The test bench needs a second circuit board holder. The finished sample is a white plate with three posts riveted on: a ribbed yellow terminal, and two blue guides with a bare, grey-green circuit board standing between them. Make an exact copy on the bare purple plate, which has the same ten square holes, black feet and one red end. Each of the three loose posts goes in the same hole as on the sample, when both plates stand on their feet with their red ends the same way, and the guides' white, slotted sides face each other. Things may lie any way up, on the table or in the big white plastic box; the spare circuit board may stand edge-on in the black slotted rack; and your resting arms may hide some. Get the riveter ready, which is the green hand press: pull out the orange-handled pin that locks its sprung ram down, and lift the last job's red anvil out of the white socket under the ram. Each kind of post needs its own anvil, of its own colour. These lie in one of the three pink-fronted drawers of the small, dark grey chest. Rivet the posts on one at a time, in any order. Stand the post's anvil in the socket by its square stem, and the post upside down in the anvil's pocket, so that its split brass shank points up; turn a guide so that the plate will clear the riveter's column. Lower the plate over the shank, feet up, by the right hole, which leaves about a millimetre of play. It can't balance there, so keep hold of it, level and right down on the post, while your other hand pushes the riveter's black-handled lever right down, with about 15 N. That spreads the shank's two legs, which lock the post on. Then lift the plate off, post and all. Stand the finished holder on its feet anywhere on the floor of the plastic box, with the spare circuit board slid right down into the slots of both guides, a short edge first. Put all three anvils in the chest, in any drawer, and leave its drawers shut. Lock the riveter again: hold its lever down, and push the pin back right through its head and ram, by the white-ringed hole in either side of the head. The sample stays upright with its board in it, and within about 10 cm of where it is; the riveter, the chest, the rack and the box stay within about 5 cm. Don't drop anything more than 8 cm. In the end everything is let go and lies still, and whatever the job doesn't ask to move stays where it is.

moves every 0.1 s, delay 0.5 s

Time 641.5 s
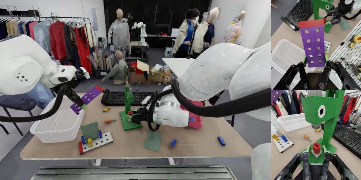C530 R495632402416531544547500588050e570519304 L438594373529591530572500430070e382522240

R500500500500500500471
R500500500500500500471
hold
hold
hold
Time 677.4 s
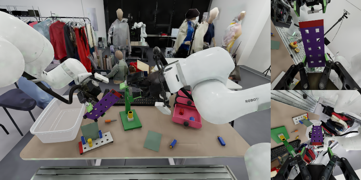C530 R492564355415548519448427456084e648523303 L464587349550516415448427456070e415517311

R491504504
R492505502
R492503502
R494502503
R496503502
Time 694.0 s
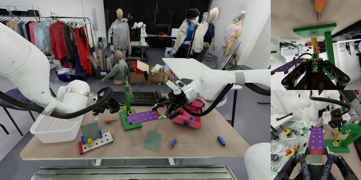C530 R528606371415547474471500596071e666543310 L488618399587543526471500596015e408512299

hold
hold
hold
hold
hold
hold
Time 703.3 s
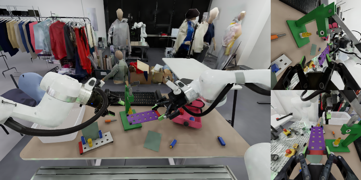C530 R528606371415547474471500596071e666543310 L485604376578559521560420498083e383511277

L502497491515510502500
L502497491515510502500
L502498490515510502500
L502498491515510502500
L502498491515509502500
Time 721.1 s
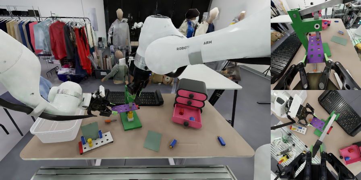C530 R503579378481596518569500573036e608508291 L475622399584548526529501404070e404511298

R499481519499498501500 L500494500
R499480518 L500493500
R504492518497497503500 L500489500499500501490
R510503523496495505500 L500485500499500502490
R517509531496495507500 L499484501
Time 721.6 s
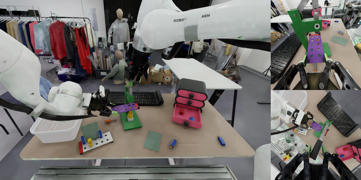C530 R501566384481596518568500573046e603508293 L475622399584548526529501404070e404511297

R516510528496494507500 L499489500
R512514524497494507500 L500498499
R513515526497495507500
R512519522500495507500
R510523518502496508500
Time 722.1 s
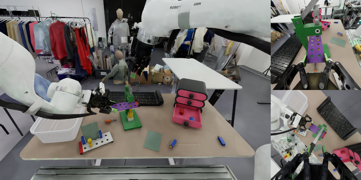C530 R506562397474596512564508577046e599509297 L475616400583549526529500404070e401511295

R508529514505497509500 L501499496
R508531513506497510500 L502499491
R506531509507498510500 L505500481
R505531508508498510500 L507500474
R501532503510499511500 L510500468
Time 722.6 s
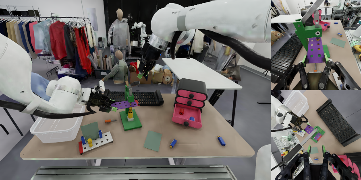C530 R512572409462592507555516582046e597510300 L475615399583550525529500404070e399510293

R499533499511500513500 L510500467
R498534495511500513500 L504500472499500503490
R498534496512500513500 L498499478498500505490
R495531495511500512500 L486496491496501509490
R494532493511501511500 L476497499494501511490
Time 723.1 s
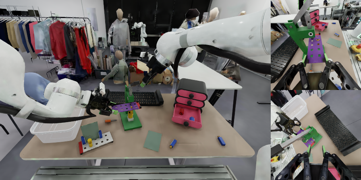C530 R515588415446582518549514586046e600510299 L479615389583550525529500404070e394510288

R491531488509501510500 L468496506494501511490
R490528485509501509500 L467495505495502508490
R489527482508501508500 L466495503497501504490
R489526482507501507500 L465495503
R489526482507501507500 L466495501501500497490
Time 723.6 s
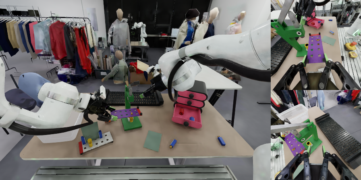C530 R513605411430564532547507588046e599510300 L475615381577561522529498404070e386510280

R490526482507501507500 L467495499503500494490
R490522487505501506500 L469494498505499489490
R491517491504501504500 L472496497506499487490
R494508497 L484498498504500492490
R491507501e492504506 L491498499503500495490
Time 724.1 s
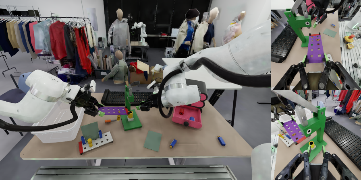C530 R507619402422549540547502588046e591511301 L457612383573566519528497404070e381512273

R488506507e488506508 L495497500502500496490
R491507507 L494498500502499496490
R491508503 L498500499
R492504504
R492504506
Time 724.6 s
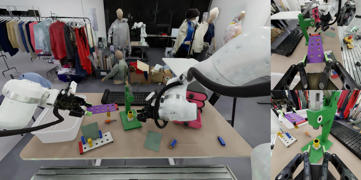C530 R503626398420541543547500588046e584513302 L445610383581553525529500404070e373515267

R493505504
R494504503
R497502503
R496502503
R495503502
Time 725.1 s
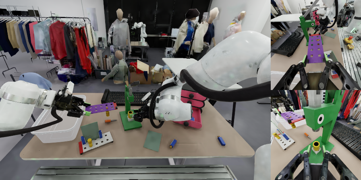C530 R498630401420542543547499588046e579515304 L443609383583550526530500405070e372515267

R495503503
R498503502
Le505498501
Le505498501
hold
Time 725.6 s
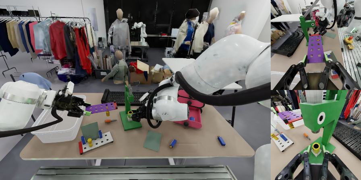C530 R495631402420541543547499588046e576517305 L444609383583550526530500405070e372515267

hold
hold
hold
R500499499500500501460
R500499499500500501460
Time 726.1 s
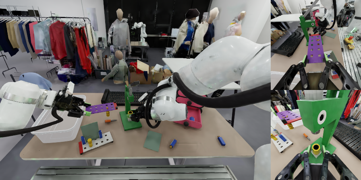C530 R494632403420542543548499588046e574517306 L444609383583550526530501405070e373515267

R500500500500500500460
R500500500500500500466
R500500500500500500470
R500500500500500500470
R500500500500500500470
hold
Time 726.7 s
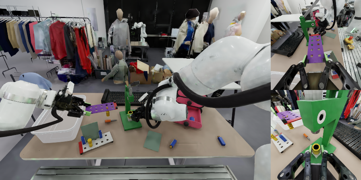C530 R495631403420541544548500588030e575517306 L444609383583550526530500405070e373515267

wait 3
R500496500
R500493500
R500485500
R501480500
R507481496
R513486491
R522494487500499499490
R527497486501498498490
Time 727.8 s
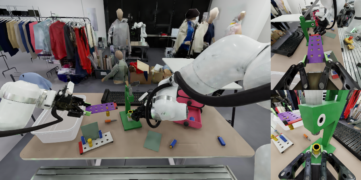C530 R495629403420541544548500588030e577516305 L444609383583550526530501405070e373515267

R528498490502496495490
R526499493502494491490
R523498500503492487490
R521498501503490485490
R522498503503490485490
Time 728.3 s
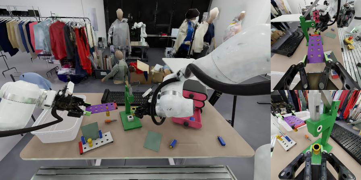C530 R503623399420542543547498588030e587512302 L444609383583550526530500405070e373515267

R523499503504490485490
R523499502504490485490
R524500502503490485490
R523499502503490485490
R524500502503490485490
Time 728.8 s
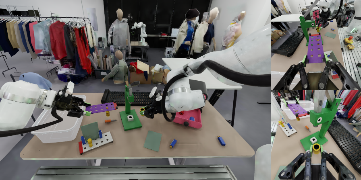C530 R516622399426558535531482593030e597510299 L444609383583550526530500405070e373515267

R524500501504490485490
R524500501504490485490
R524501500504489486490
R524502500504489486490
R524502500504489486490
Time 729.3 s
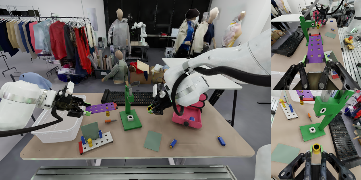C530 R528622401439574528506469595030e603509297 L444609383583550526530500405070e373515267

R524502500504489485490
R524502500504489485490
R525502500504489485490
R525502500504489486490
R525502500504489486490
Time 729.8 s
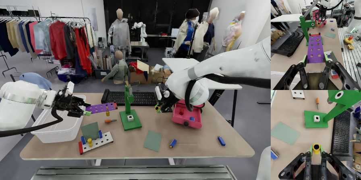C530 R541622402455586525477462590030e608509295 L444609383583550526530500405070e373515267

R525502500504489485490
R524502500504489485490
R524503500504490485490
R524503500504490485490
R524503500504490485490
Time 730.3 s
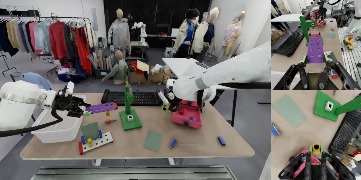C530 R554623403474593525449464578030e610508292 L444609383583550526530500405070e373515267

R524502500504490485490
R525503500504490485490
R524503500504490485490
R522507498504490486490
R521511497503490486490
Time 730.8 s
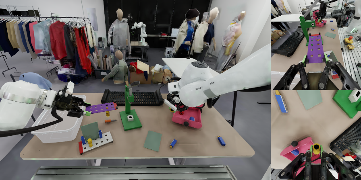C530 R566624404494595530425476562030e610508290 L444609383583550526530500405070e373515267

R514519495502493490490
R508521497502497494490
R504519499501498496490
R503515500
R501511501
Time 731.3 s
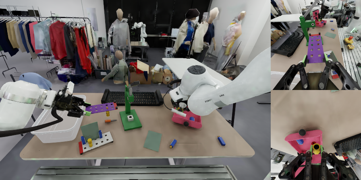C530 R578627404512592537410495544030e609508289 L444609383583550526530500405070e373515267

R500512500
R500510500
R501508501
R501507501
R501508501
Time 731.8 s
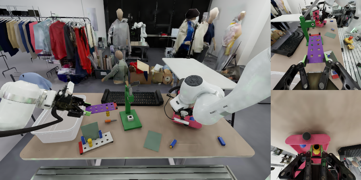C530 R580635403517591539408500540030e606508293 L444609383583550526530500405070e373515267

R500508500
R500506500
R501503501
R501502501
hold
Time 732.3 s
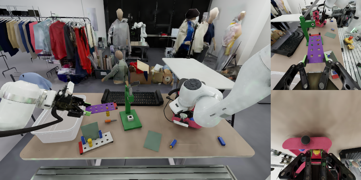C530 R580639403517591539408500540030e605509296 L444609383583550526530500405070e373515267

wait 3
R500501500500500500515
R500500500500500500515
R500500500500500500515
R500500500500500500510
hold
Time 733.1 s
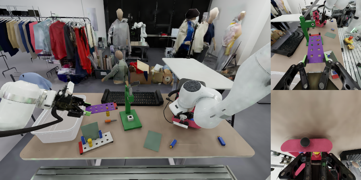C530 R580640403517591539409500540030e604509297 L444609383583550526530500405070e373515267

hold
hold
hold
hold
hold
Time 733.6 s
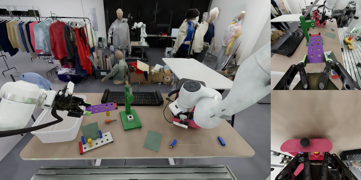C530 R580640403517591539408500540045e604509296 L444609383583550526530500405070e373515267

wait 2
R500496498
R499492496
R498481491
R496474487
R502473485497500500500
R508476485494499500500
R517486488494499500500
R519493490496499499500
R517500491
R513501494500500499500
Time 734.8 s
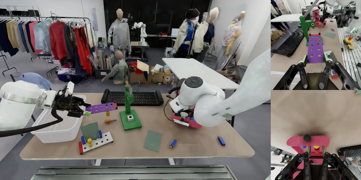C530 R580631399517591538409501540046e609508289 L444609383583550526530500405070e373515267

R512502495501500498500
R510503496501500497500
R507502497502500498500
R506501497
R505501497501499499500
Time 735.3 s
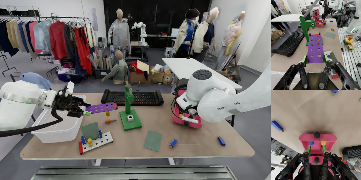C530 R588627395519593533408504539046e614508281 L444609383583550526530500405070e373515267

R504501498501499498500
R504503498502500498500
R505504498502500498500
R503503499
hold
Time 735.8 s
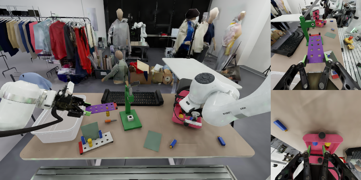C530 R593629393522591535408507539046e614508279 L444609383583550526530500405070e373515267

hold
hold
R500503502501500501500
R502505504501500503500
R505512507501500504500
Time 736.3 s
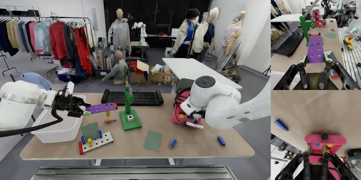C530 R594630393524590537408509539046e614508279 L444609383583550526530500405070e373515267

R507515508501499504500
R504512507501499503500
R502508506
R502506505
R503509504
R502508504501500501500
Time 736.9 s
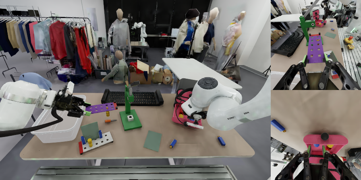C530 R596634395520590538408504539046e613508282 L444609383583550526530500405070e373515267

R502506504
R501503502
R501503503
R501504503
R501505503
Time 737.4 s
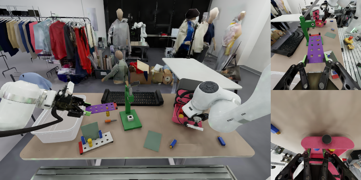C530 R597639397518590539408502539046e610508288 L444609383583550526530500405070e373515267

R501503502
hold
hold
hold
R500494498
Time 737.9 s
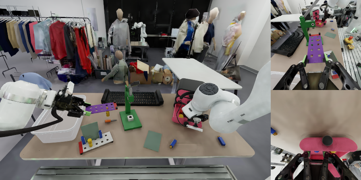C530 R597641398518590539408502539046e609508291 L444609383583550526530500405070e373515267

R498489496
R496478491
R494472487501500499500
R495476487505500498500
R496485488508500496500
R498498492508500496500
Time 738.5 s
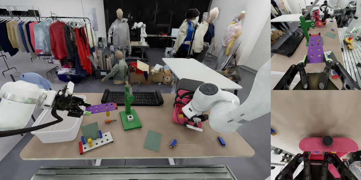C530 R597639398518590540408501539046e610508289 L444609383583550526530500405070e373515267

R499502495507500497500
R500503497504500499500
R500501498
R500499501
hold
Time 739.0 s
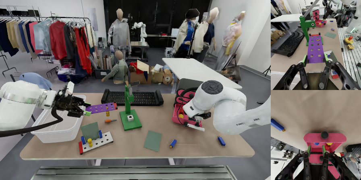C530 R595630393522585548408502539046e614508276 L444609383583550526530500405070e373515267

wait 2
R501503502497500501500
R502506504495500502500
R503512509492500503500
R503514510492500503500
R502512509494500503500
R500509506497499502500
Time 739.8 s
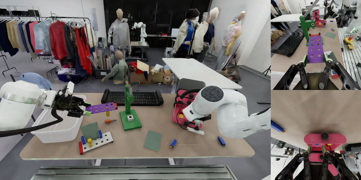C530 R595631392522584550408501539046e612508277 L444609383583550526530500405070e373515267

R501508504
R501508504
R501507505
R501507503499500500500
R501506503
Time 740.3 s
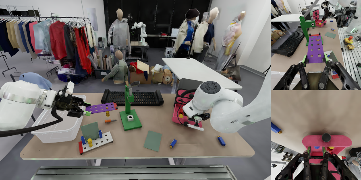C530 R597636396518589541408501539046e611508285 L444609383583550526530500405070e373515267

R501506504
R500505503
R501503502
hold
hold
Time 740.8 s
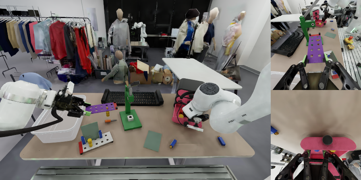C530 R597640398518590539408502538046e609508290 L444609383583550526530500405070e373515267

hold
hold
R500500500500500500460
R500500500500500500460
R499500500500500500460
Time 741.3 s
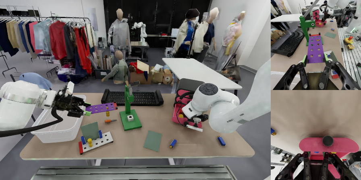C530 R597641398518590539408502538046e609508292 L444609383583550526530500405070e373515267

R499500500500500500466
R500500500500500500470
R500500500500500500471
R500500500500500500471
hold
hold
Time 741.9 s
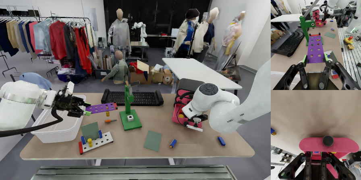C530 R597641398518590539408502538030e609508292 L444609383583550526530500405070e373515267

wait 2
R500494500
R500488500
R499476499500501501490
R497470498500502502490
R490471499501505504490
R484477500502508506490
R476486501503512509490
R473489502504514510490
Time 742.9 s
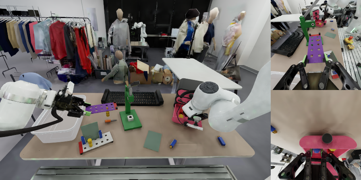C530 R597636399518590540408501539030e610508288 L444609383583550526530500405070e373515267

R472492502504514510490
R472493502504514511490
R473496501504514512490
R474498500504514512490
R475500499504514512490
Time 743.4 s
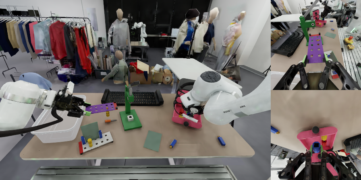C530 R588625399513590542417487554030e613508280 L444609383583550526530500405070e373515267

R475500499504514512490
R475500499503514512490
R474500499503513511490
R474500500504514511490
R475500500504514512490
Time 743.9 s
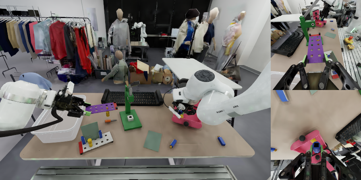C530 R573623400505589546440466572030e610508280 L444609383583550526530500405070e373515267

R476500500504514512490
R476499500504513512490
R475500499504513512490
R475501499504513513490
R476501500503512513490
